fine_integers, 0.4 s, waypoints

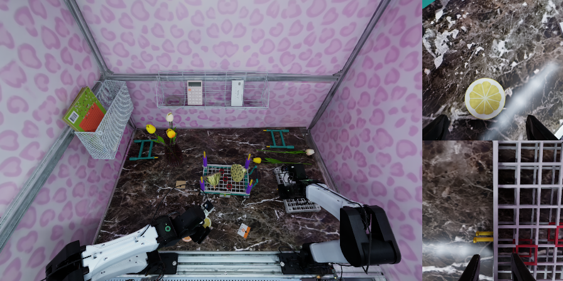R 287 -285 32, 33 2 -94, 5 -100 0, 31. L 139 108 65, 36 -40 -84, -72 -69 2, 76. Camera -81 59 886, 63 1 -77, 0 -100 -1
28666,-28466,3197,-30877,-818,-5302,3072,13949,10848,6491,25889,-10919,7480,7561

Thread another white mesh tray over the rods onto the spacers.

28665,-28466,3196,-30871,-838,-5304,2982,13658,11742,4797,26369,-11041,7101,7590
